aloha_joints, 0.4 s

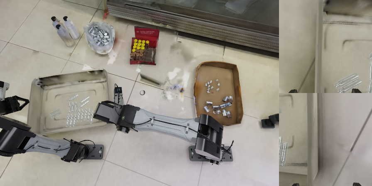R joints 74 115 97 -48 18 66, 177 137 129, 40 29 -87, 13 -96 -26, 58. L joints 67 106 86 -71 31 54, 214 592 134, 47 -20 -86, 15 -94 30, 59. Camera -4 3 851, 35 4 -94, 1 -100 -3
[1.170, 1.847, 1.510, -1.235, 0.539, 0.940, 0.64, 1.299, 2.006, 1.692, -0.834, 0.313, 1.158, 0.63]

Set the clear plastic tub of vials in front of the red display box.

[1.173, 1.875, 1.519, -1.199, 0.562, 0.953, 0.63, 1.308, 2.063, 1.753, -0.801, 0.330, 1.171, 0.63]
